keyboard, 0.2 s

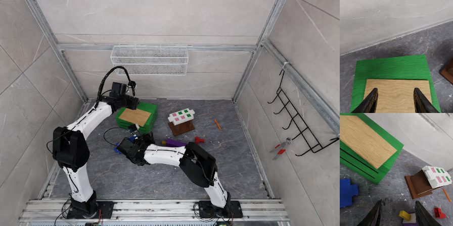R -113 732 468, 15 38 91, 85 -51 7, 44. L -202 669 658, 26 67 69, 93 1 -36, 50. Camera 877, 1 76 65, 100 -1 0

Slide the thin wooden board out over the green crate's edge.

R> a25 f6 w13 i1 q3 l4
